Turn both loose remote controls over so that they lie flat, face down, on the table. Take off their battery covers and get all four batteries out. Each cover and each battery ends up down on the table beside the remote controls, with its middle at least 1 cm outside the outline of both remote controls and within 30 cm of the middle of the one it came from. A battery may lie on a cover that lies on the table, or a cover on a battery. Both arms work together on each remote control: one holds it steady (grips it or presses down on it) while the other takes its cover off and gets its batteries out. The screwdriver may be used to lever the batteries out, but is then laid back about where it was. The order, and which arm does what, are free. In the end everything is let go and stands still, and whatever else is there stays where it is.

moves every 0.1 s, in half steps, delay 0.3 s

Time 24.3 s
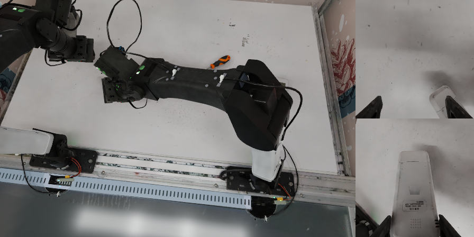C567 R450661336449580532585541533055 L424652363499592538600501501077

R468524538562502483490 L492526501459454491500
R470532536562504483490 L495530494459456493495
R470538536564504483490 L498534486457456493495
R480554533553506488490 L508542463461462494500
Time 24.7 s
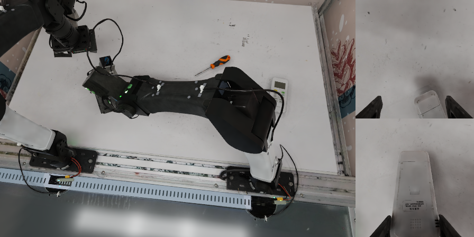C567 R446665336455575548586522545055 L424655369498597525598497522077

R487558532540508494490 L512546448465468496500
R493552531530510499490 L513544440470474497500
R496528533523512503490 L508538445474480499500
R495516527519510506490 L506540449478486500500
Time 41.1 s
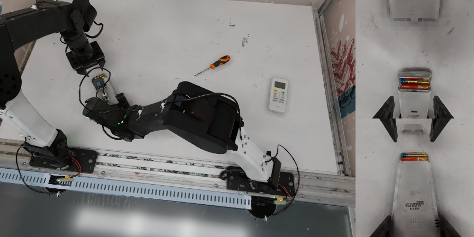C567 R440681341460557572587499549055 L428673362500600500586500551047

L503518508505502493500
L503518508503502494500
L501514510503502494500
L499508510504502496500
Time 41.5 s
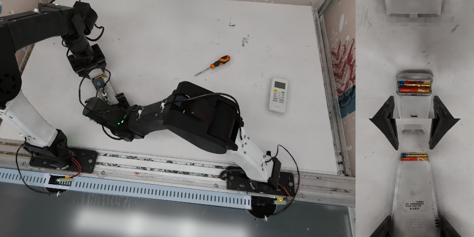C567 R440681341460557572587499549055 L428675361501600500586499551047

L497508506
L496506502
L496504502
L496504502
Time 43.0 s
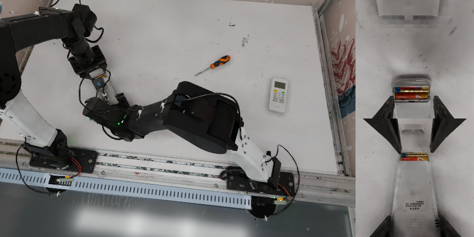C567 R440681341460557572587499549055 L429677362504600503586495551047

hold
hold
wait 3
L500506500
L500512500
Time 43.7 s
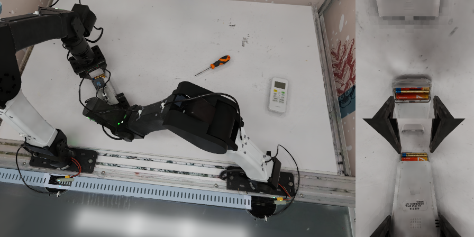C567 R440681341460557572587499549055 L429677362504600502586495550047

L500516500
L500516498
L500510498
L500506498
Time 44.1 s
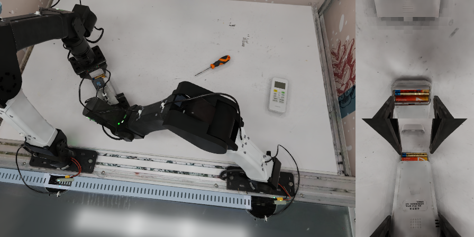C567 R440681341460557572587499549055 L429678362504600502586495550047

L500504498
L500504496
L500502496
L500502496
L500502496
L500502496
L500502496
L500502496
L500502496
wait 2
L500502496500500500495
L500502496500500500495
L500502498500500500490
L502502498498500498490
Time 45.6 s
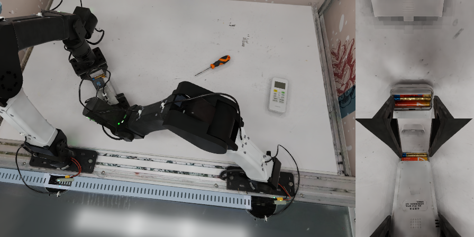C567 R440681341460557572587499549055 L429680362504600502586496550046

L502502498498500498490
L502502498498500498495
L502502500500500500495
L502502500500500500495
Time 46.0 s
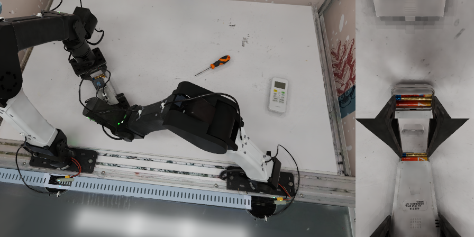C567 R440681341460557572587499549055 L428680362504600502586496550043

L502502500500500500505
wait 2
R500504500 L502490498
R500508500 L502480498
R500508500 L500470500
R500508500 L500464502
R500506500 L500460502
R500508500 L500456502
R500506500 L500450504
R500506500 L500446504
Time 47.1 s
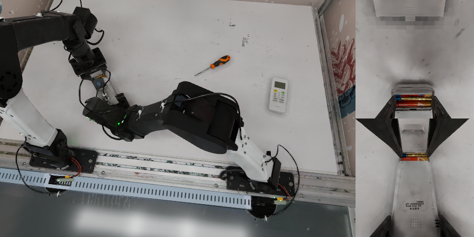C567 R440681341460557572587499549055 L428680362504600502586496550043

R500508502 L501446506
R500504502 L501452506
R500500502 L501460508
L501466510
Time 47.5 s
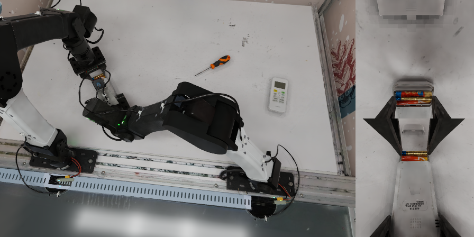C567 R440681341460557572587499549055 L428678361503600501586497550043

L502466514508500497500
L502466516508500497500
L502466516508500497500
L500466516508500499500
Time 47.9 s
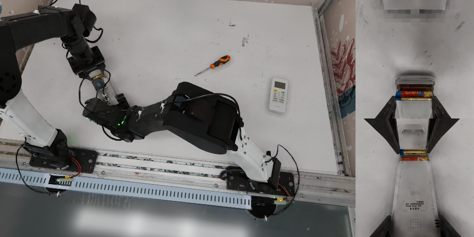C567 R440681341460557572587499549055 L428677360503600499586498550043

L500466516508500499500
L500466518508500499500
L500466518510500499500
L500466518510500499500
L500468518508500499500
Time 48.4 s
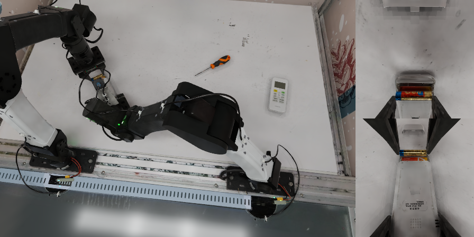C567 R440681341460557572587499549055 L428677360504600498586498550043

L500466518510500499500
L500466518510500499500
L500468518510500499500
L489474527508500501500
L480480538508500501500
L469482564506500503500
L464486576503502506500
L471488564503502506500
L472490552501504506500
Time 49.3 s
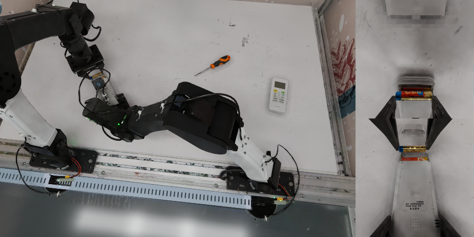C567 R440681341460557572587498549055 L427676362504600500586497551043

L472492541501504508500
L473494545501502508500
L476494537501502508500
L483496526501502506500
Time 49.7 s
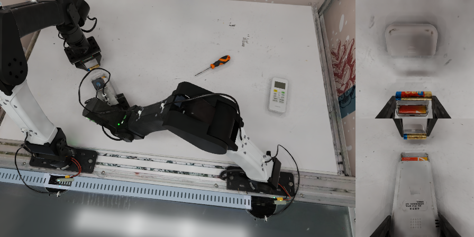C567 R440681341460557572587498549055 L424677370504600500586497551043

L486498518
L490502515
L490504515
L490508517504500504500
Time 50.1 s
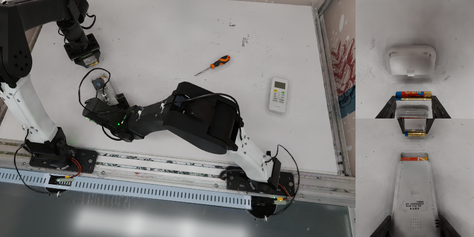C567 R440681341460557572587498549055 L421679374502600499586499551043

L490504515504500504500
L489506511
L489506509
L489504509
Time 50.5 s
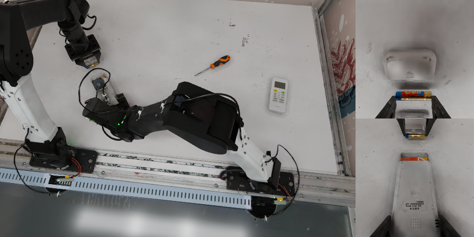C567 R440681341460557572587498549055 L421680375502600499586499551043

L491502509
L491502507
L491502507
L491502507
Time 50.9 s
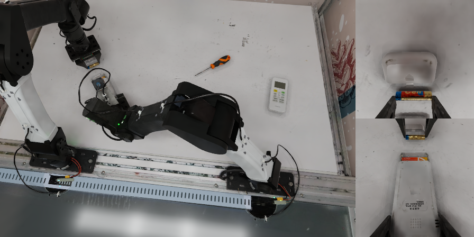C567 R440681341460557572587498549055 L421681375502600499586499550043

L491502507
L491502507
L491502507
L491502507
L491502507
L491502505
L491502505
L491502505
L493502505
L493502505
L493502505
L493502505
L493502505
L493502505
L494502503
L494502503
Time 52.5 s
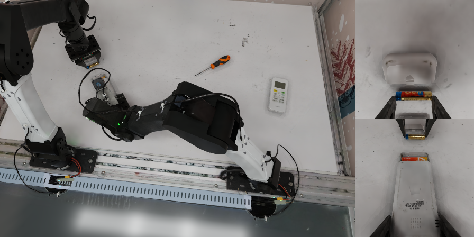C567 R440681341460557572587498549055 L421681375502600499587499550043

L494502503
L494502503
L494502503
L496502500
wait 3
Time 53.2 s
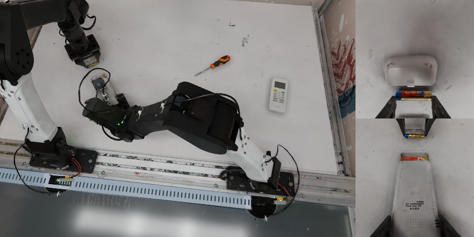C567 R440681341460557572587498549055 L420681376502600499586499550043

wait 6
L498502500500500502514
L498502500500500502506
hold
L510488497
L511488495
L511488495
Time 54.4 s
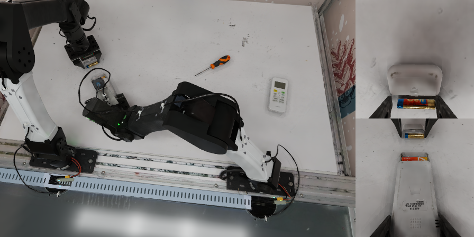C567 R440681341460557572587498549055 L418683377498600500586502551051

L511488495
L518450484
L523412473
L537412454
L545418449506500495500
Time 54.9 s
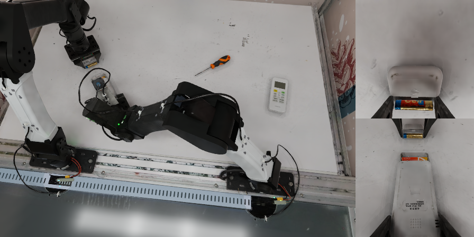C567 R440681341460557572587498549055 L418683377498600500586502551049

L548444444504500496500
L542468441
L527480457497498494500
L524482467499498494500
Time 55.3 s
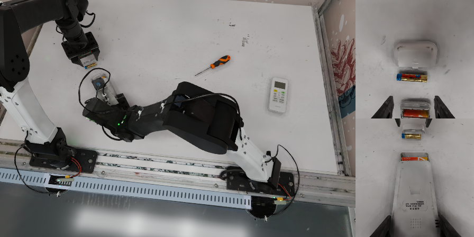C567 R440681341460557572587498549055 L421674372498600501587501550049

L525480471501498494500
L529480471503500494500
L529480473503500494500
L526482479505500493500
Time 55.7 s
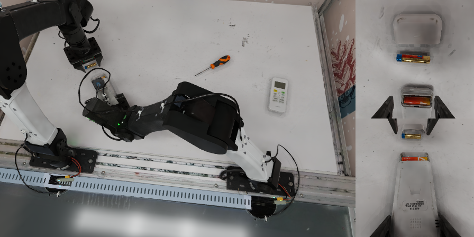C567 R440681341460557572587498549055 L424674367497600498586503550049

L526482483505498493500
L526484483505500493500
L524482485505500493500
L521480490507500493500
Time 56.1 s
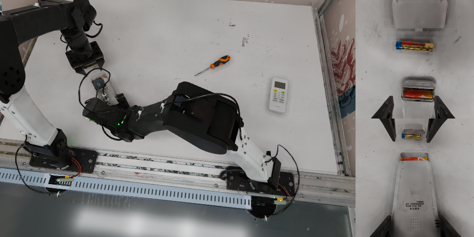C567 R440681341460557572587498549055 L426675363497600497586504550049

L517478494507500493500
L518478496507500493500
L518478496505500493500
L516480496505500493500
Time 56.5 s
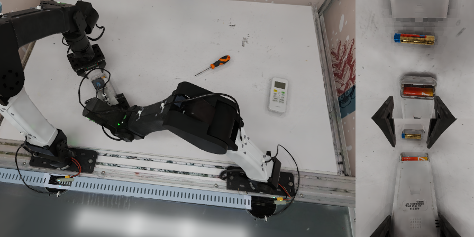C567 R440681341460557572587498549055 L427675361497600497586504550049

L516480496505500493500
L516480496505500493500
L516480496505500493500
L515480494503500494500
L515480494503500494500
L513482494503500494500
L513486494501502494500
L513486492501502494500
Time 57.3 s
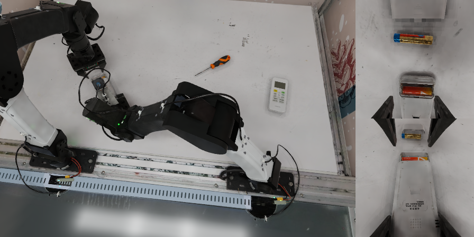C567 R440681341460557572587498549055 L427675361497600499586503551049

L513486494501502494500
L513486492501502494500
L513486494501502494500
L513486494501502494500
L513486492501502494500
L513486492501502494500
L513486492501502494500
L513488492501502494500
L513488492501502494500
L511490495
L511492495
L511492495
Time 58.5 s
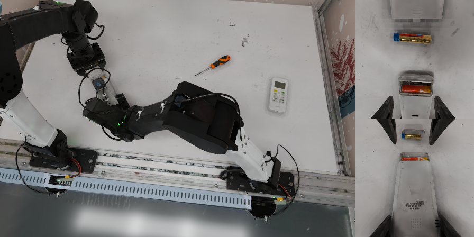C567 R440681341460557572587498549055 L427674361498600500586502551049

L511492495
L511502493499500494500
L511508493501502492500
L511512493503502490500
L512512499505502489500
L515508504507502489500
L515508506507502489500
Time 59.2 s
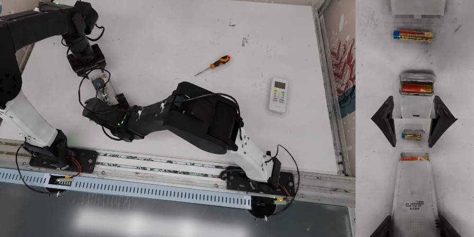C567 R440681341460557572587498549055 L428675360498600499586502551049

L515506504507502489500
L513502505505502489500
L511496507505502491500
L509492507505502491500
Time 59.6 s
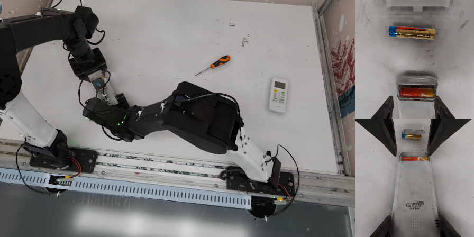C567 R440681341460557572587498549055 L428678359500600500586500551049

L509492505503502494500
L506492503503502494500
L506492503503502494500
L506492503503502494500
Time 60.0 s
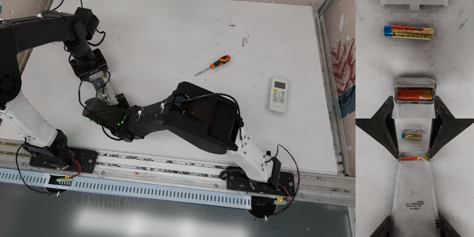C567 R440681341460557572587498549055 L429679360502600501586498551049

L506492503503502494500
L506492501501502494500
L506492501501502494500
L506492501501502494500
L506492501501502494500
L506492501501502494500
L504492502
L502494502
L502496502
hold
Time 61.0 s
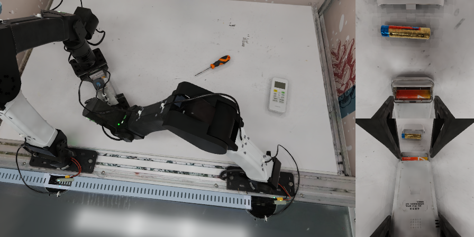C567 R440681341460557572587498549055 L429678360504600502586496550049

hold
L500504500
L500510500
L500516502
L500516500
L500514500
L500510500
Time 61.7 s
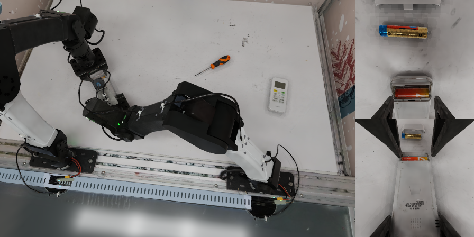C567 R440681341460557572587498549055 L430678360505600502586495550049

L500510500
L500510500
L500510498
L500510498
